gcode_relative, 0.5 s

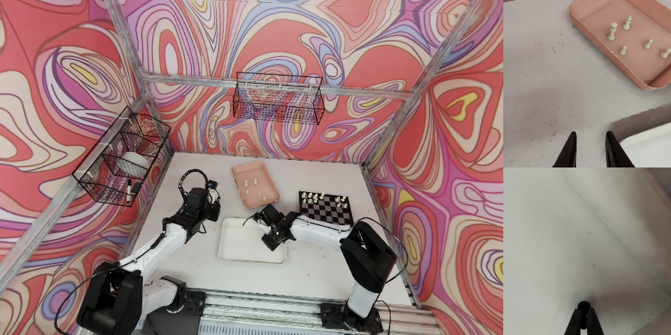R 244 -22 27, 15 18 -97, 76 -66 0, 7. L 336 218 134, 73 -19 -66, -25 -97 0, 22. Camera -93 53 882, 65 3 -76, 7 -100 3

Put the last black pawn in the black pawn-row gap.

T1 G91 G1 X5.8 Y-35.2 Z60.5 A0.1 B-0.1 C-5.9 S3.1
T2 G91 G1 X0.0 Y0.0 Z0.0 A0.0 B0.0 C0.0 S22.7
